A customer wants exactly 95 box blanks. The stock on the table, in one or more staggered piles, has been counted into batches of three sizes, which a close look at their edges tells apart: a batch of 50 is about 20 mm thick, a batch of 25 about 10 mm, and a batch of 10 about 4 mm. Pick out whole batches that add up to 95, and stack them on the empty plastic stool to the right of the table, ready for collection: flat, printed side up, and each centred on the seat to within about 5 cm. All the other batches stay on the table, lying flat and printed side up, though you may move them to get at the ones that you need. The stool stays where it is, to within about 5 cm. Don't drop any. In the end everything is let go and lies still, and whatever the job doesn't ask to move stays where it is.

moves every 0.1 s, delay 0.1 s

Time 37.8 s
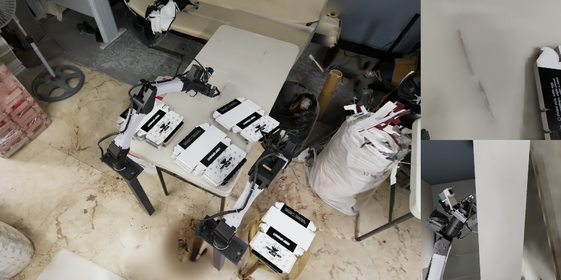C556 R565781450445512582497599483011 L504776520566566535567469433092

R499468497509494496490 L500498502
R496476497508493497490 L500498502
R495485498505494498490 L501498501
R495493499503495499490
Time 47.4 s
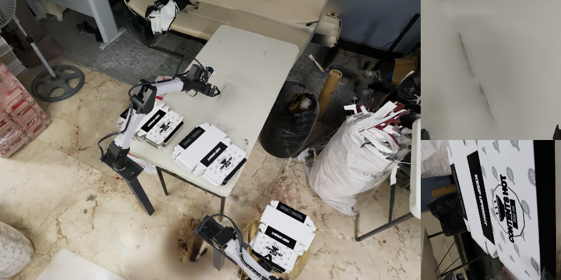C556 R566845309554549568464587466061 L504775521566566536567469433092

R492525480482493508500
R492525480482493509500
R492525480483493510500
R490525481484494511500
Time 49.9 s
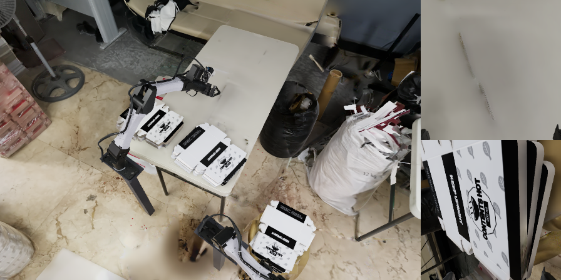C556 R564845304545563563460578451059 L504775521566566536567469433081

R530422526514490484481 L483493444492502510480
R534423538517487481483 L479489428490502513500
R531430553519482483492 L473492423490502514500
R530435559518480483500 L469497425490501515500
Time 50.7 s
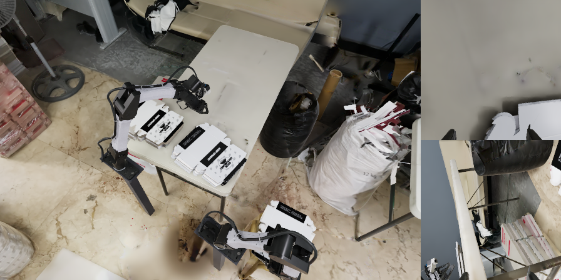C556 R573803339516527595487596475040 L489772477546587516571475434051

R481470575512471491500 L452526442492500518500
R472474574511470493500 L454527448493500517500
R462479568510470493500 L462531461494499514500
R455483564509470494500 L468535471495499512500
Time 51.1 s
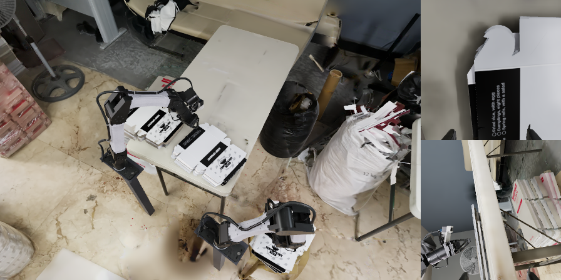C556 R563794365480516597495598483040 L476777457531595507572481434051

R455488552508474495500 L477535484497498508500
R458491543507478496500 L485533492498498505500
R469494530506484498500 L489525495499499504500
R477495522505488499500 L490522495498499505500
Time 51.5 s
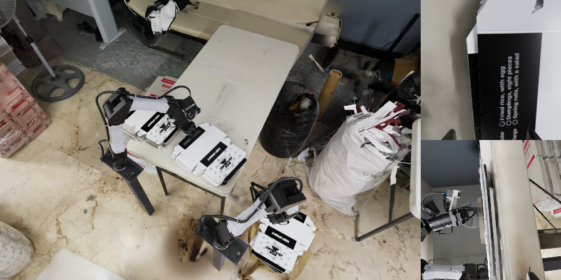C556 R545790382450511586501599488040 L471785453527596506574483434051

R491499513504494497500 L490521495498499505500
R498503507503498498500 L490521495498500505500
R502504504 L488521494498500506500
R502503503 L488520494497500506500
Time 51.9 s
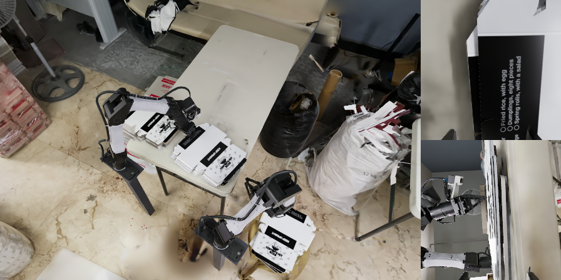C556 R541788385444509582503600491040 L472786453528596507574483435051

R502504503 L489519494497500506500
R502504503 L489519494497500506500
R501504502 L489519494498500506500
R500502501 L491516495498500505500
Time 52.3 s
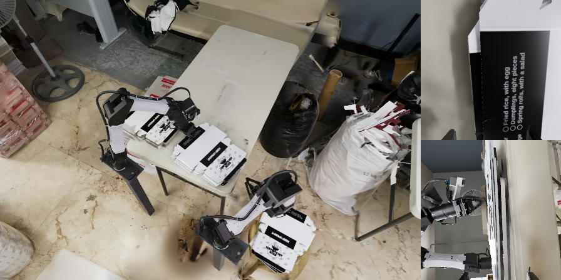C556 R541788386444508582503600492040 L471788453526596506574484435051

R500501501 L495510497499500503500
L497507498
L496507499
L496507499
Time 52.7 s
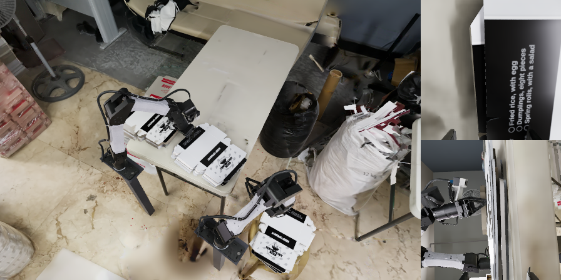C556 R541789386444508582503600493040 L470789452525597505574485435051

L497507498
L497507498
L496507498
L496507499
L496507498
L497507498
L497507498
R494497502500497500500 L497501498
R488494505500495500500 L496496499
R483495507500493499500 L497496499
R482496507501493499500 L498496499
R485496505500494499500 L498495499
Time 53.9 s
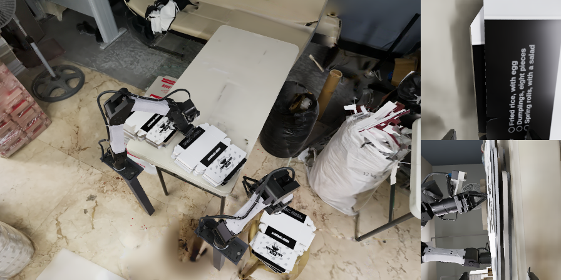C556 R537788388439508579503600492040 L470789452525597505574485435051

R488496503501496499500 L498496499
R494496501 L498496499
R497496500 L498496500
R499496500 L499496500
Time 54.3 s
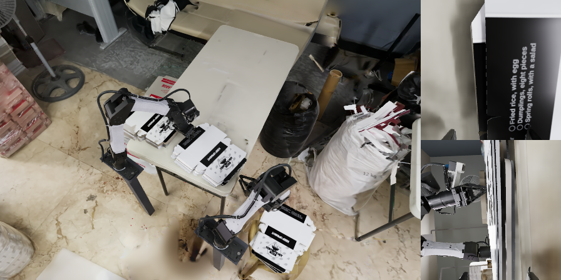C556 R534788389435508576503600492040 L469789452524597505575485435051

R499496500 L501496501
R499496499 L502496501
R499496499 L502496502
R499496499 L503496502
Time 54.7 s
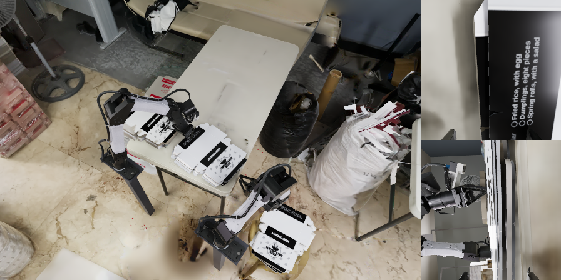C556 R534788389435508576503600493040 L469789451523597504575486435051

R499496499 L503496502
R499497499 L503496502
R499497499 L503496502
R499498499 L503497502
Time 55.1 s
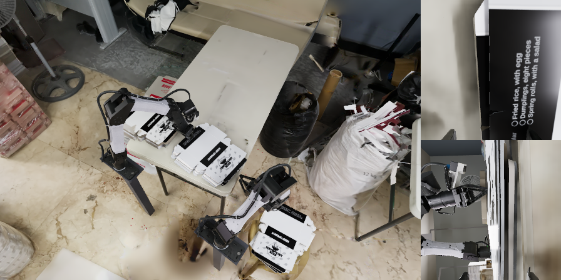C556 R534788389435508576504600493040 L468789451522597504575486435051

L503497502
L502497501
L502497500
L501498500
L501498500
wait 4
R500499500 L501507499
R500498500 L502516499
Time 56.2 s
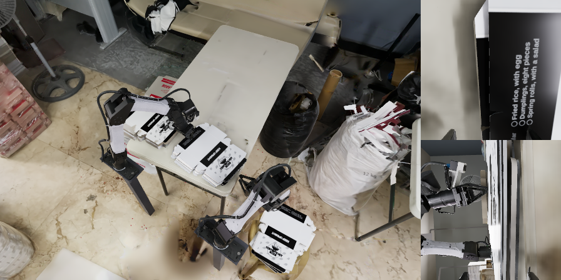C556 R533787389435508576504600493040 L469789452523597505575486435051

L502516497
L497517493498500503500
L496518490497500505500
L497518489497499505500
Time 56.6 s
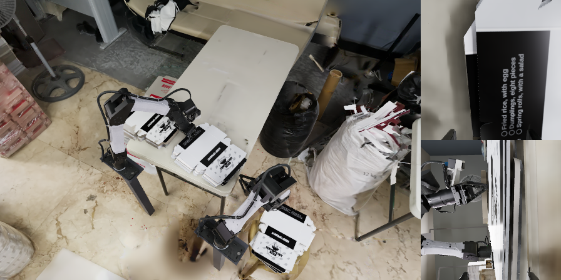C556 R533787389435508576505600494040 L472788452527596507574484434051

L500516488496499504500
L502512489496498502500
L504510488495498500500
L506508487493497498500
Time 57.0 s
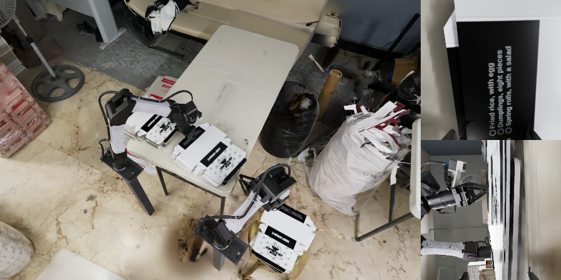C556 R533787389435508576505600494040 L473789450526596506573484433051

L509506485492498496500
L511504481490499495500
L514504477491500495500
L516505474491501496500
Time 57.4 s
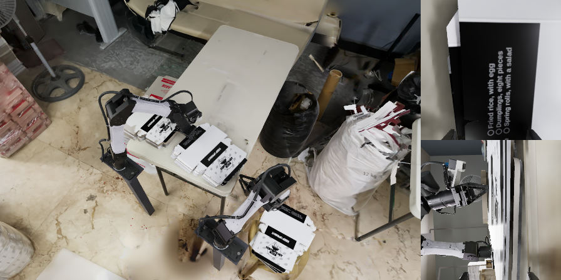C556 R533787389435508576504600494040 L474789450527596505575482436051

L518505472492501497500
L519505473492501498500
L520506476493500498500
L519506478493500498500
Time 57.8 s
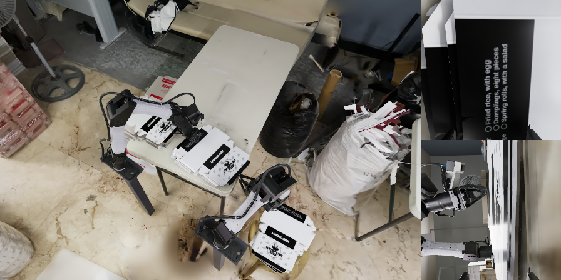C556 R533787389435508576504600493040 L477788445529596504574480435051

L518507478493500499500
L518507479494500499500
L518507478494500499500
L519507476494501499500
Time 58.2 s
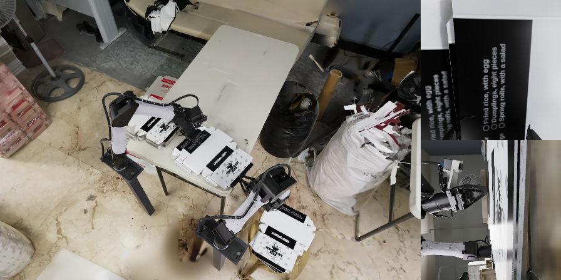C556 R533787389435508576504600493040 L481788442530595504574480436051

L520507475493501499500
L521507473493501499500
L521507472492501499500
R500498501 L520507472492501499500
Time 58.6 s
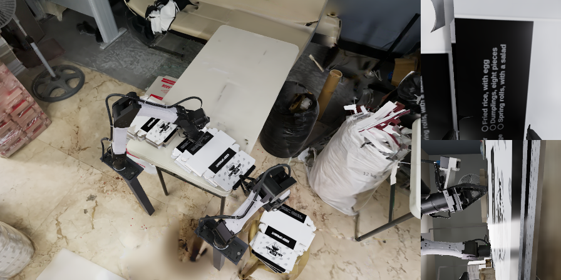C556 R533787389435509575505600493040 L485788440529596505574481436051

R501498502 L510505482493501500500
R501498502 L503503490494502500500
R501498502 L501503492494502500500
R500498502 L502503492494501500500
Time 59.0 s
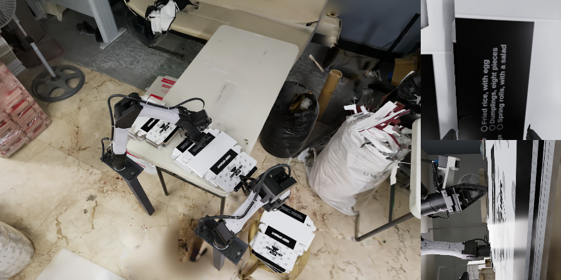C556 R533787389435509575505600493040 L486788438528596506575482436051

R500498502 L502503492494501500500
R500498501 L502503492494501500500
L503503492494501499500
L503503493494501499500
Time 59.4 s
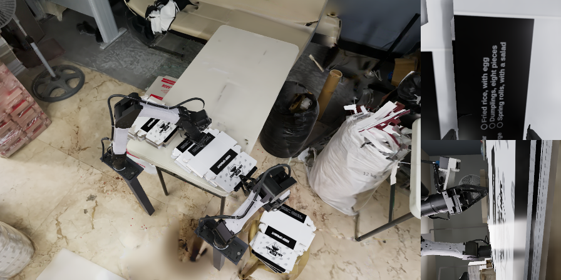C556 R533787389435508576504600493040 L486788438528596505575482436051

L503503493495501499500
L503503493496501499500
L503504493497501500500
L502503493497501500500
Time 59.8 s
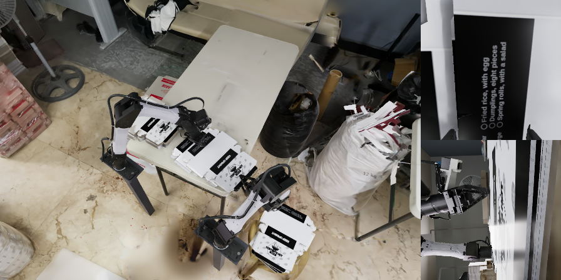C556 R533787389436508576504600493040 L486788438528596503575480436051

L502503494497501500500
L502503494
L501503495
L500503496
